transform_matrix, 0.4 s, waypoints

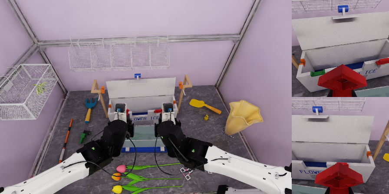R 307 -79 267, 95 8 -29, 8 -100 -1, 15. L 319 82 259, 93 -18 -32, -19 -98 0, 15. Camera -62 11 809, 67 -3 -74, -5 -100 -1
right matrix: 0.291 0.084 0.953 0.307 0.011 -0.996 0.084 -0.079 0.957 -0.014 -0.291 0.267; gripper: 0.015
left matrix: 0.309 -0.193 0.931 0.319 -0.066 -0.981 -0.182 0.082 0.949 -0.005 -0.316 0.259; gripper: 0.015

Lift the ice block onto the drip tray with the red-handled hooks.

right matrix: 0.311 0.080 0.947 0.306 0.035 -0.997 0.073 -0.077 0.950 0.010 -0.313 0.240; gripper: 0.000
left matrix: 0.317 -0.198 0.927 0.315 -0.064 -0.980 -0.187 0.083 0.946 0.000 -0.324 0.240; gripper: 0.000
